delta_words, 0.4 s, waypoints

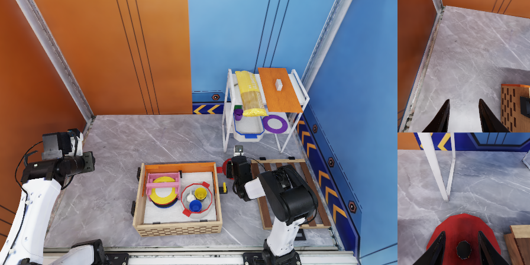R 165 845 545, 1 52 85, 100 -2 0, 45. L -411 653 429, -11 77 62, 98 -1 18, 40. Camera 891, -1 76 65, 100 1 0

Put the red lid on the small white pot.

R right 2 down 21 near 7 tipnear 1 close 1 L right 0 close 1
